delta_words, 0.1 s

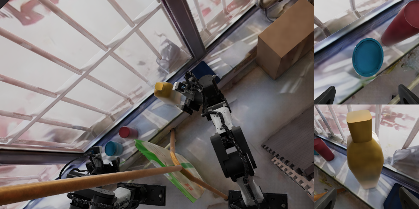R -253 1242 268, -84 47 28, 34 6 94, 94. L -601 1311 2, 0 84 54, 100 -5 8, 94. Camera 1429, -27 95 18, 96 28 0

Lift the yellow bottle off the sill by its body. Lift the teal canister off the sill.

R left 12 up 15 away 2 tipaway 4 ccw 4 tipleft 3 L left 3 up 6 away 8 tipaway 4 cw 3 tipleft 2
